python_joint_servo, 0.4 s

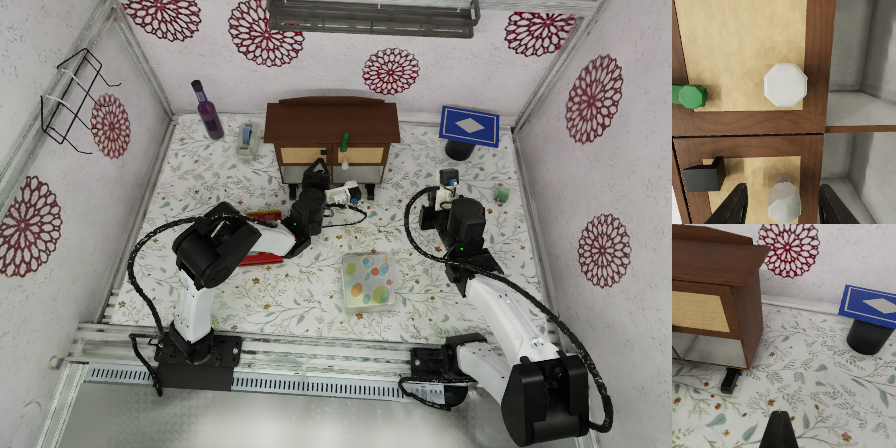R joints 11 62 33 7 -1 0, 356 -229 203, 92 19 -34, 21 -98 1, 0. L joints -40 119 55 58 -38 87, 454 43 142, 100 -6 -7, -7 1 -100, 45. Camera -122 -21 935, 46 1 -89, 5 -100 1
right.servo_j([0.193, 1.084, 0.579, 0.119, -0.014, 0.005])
right.gripper.move(0.000)
left.servo_j([-0.705, 2.072, 0.967, 1.005, -0.665, 1.525])
left.gripper.move(0.045)

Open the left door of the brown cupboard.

left.servo_j([-0.697, 2.072, 0.966, 1.005, -0.649, 1.526])
left.gripper.move(0.036)
